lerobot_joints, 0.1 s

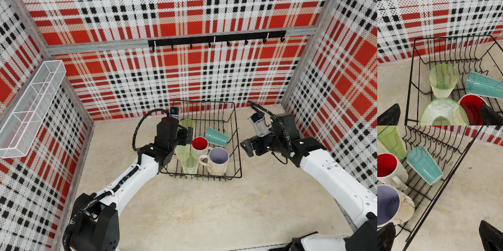R joints 10 78 67 -33 -9 -8, 377 -211 214, 66 27 -70, 38 -93 0, 94. L joints -30 97 76 -6 -11 -8, 462 75 232, 85 -27 -45, -29 -96 3, 94. Camera -71 69 856, 65 -4 -75, -10 -99 -3
{"right_j1.pos": 10.0, "right_j2.pos": 77.9, "right_j3.pos": 66.7, "right_j4.pos": -33.5, "right_j5.pos": -8.8, "right_j6.pos": -7.9, "right_grip.pos": 99, "left_j1.pos": -30.0, "left_j2.pos": 97.2, "left_j3.pos": 76.2, "left_j4.pos": -6.3, "left_j5.pos": -10.9, "left_j6.pos": -8.0, "left_grip.pos": 100}

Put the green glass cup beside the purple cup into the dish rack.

{"right_j1.pos": 10.0, "right_j2.pos": 77.9, "right_j3.pos": 66.7, "right_j4.pos": -33.5, "right_j5.pos": -8.8, "right_j6.pos": -7.9, "right_grip.pos": 100, "left_j1.pos": -25.3, "left_j2.pos": 94.3, "left_j3.pos": 83.3, "left_j4.pos": -26.6, "left_j5.pos": -6.2, "left_j6.pos": -6.0, "left_grip.pos": 100}
